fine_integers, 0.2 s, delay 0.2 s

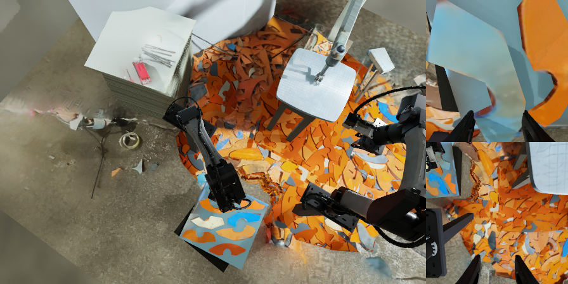R 201 -240 577, -1 28 -96, 100 3 0, 38. L -147 81 113, 0 2 -100, -99 -11 0, 54. Camera -266 35 1420, 24 15 -96, 53 -85 0
20142,-24001,57675,-20421,-20942,-2901,3834,-14668,8101,11257,-23272,20927,157,5365

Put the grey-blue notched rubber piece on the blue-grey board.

20074,-24036,57509,-20463,-20913,-2838,3956,-14845,7861,11447,-23303,21038,181,1288
